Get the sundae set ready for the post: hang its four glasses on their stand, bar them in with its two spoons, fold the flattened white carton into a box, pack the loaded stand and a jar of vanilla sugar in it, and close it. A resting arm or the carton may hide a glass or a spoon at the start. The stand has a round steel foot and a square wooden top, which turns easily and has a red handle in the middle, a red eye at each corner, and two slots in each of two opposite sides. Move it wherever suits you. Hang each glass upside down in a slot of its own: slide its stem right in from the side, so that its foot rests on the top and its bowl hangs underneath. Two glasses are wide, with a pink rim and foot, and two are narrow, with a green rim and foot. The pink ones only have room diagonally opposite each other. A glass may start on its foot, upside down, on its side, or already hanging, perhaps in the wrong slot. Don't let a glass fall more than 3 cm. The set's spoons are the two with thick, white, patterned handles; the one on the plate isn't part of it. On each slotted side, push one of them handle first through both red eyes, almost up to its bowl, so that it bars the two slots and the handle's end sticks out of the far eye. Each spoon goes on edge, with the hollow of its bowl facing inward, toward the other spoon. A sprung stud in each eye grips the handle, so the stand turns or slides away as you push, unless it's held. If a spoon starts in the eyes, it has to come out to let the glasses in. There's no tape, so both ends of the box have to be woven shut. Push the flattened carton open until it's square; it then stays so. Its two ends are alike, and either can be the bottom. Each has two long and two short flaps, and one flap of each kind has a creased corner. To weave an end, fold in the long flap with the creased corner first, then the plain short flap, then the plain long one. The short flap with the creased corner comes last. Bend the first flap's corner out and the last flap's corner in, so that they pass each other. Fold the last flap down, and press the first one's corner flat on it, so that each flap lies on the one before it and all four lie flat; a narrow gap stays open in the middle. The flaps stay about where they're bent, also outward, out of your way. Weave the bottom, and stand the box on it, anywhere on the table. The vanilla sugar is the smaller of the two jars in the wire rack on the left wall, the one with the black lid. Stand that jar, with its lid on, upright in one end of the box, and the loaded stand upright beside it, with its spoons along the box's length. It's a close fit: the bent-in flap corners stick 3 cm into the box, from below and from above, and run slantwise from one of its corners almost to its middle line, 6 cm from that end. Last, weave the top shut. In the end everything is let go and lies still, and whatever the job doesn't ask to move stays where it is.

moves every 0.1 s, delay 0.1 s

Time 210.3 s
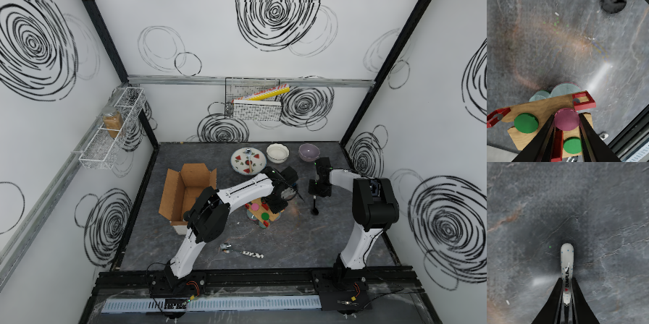C550 R595721383504597524598501478013 L538699352516598511553501415033

hold
hold
hold
L500500500500500500514
L500500500500500500510
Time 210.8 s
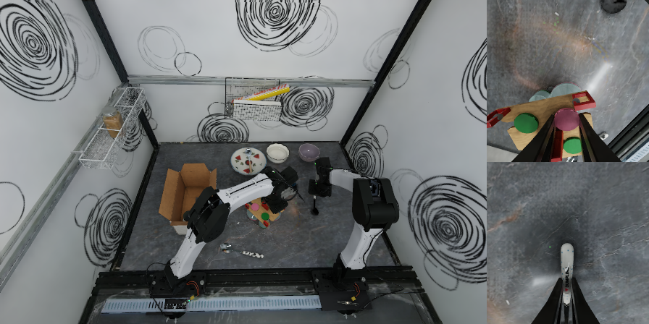C550 R595721383504597524598501478013 L538699352516598510553500415036

L500500501500500500507
hold
hold
hold
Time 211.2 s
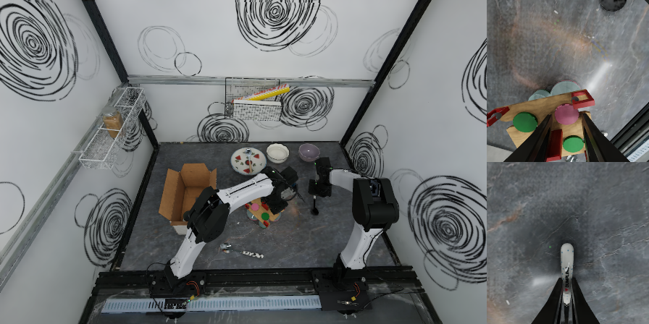C550 R595721383504597524598501478013 L538699352515598510553500415043

L500491501
L500481501
L500470501501499499500
L500462501
R500490500 L493465497499495494500
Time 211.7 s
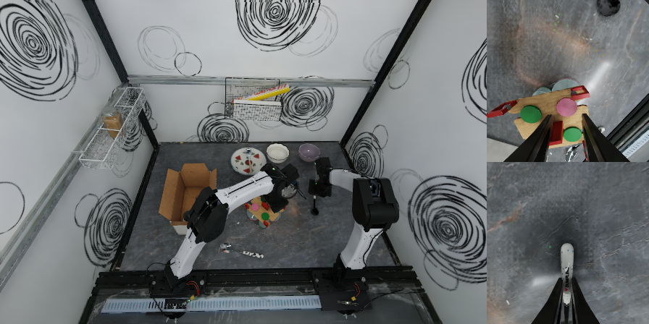C550 R595721383504597524598501478013 L538693352516598510554500416043

R500480500 L486468493497491490500
R499466500 L476467488494484483500
R498453501 L473463487493479476500
R489446500504502503500 L476462489494477472500
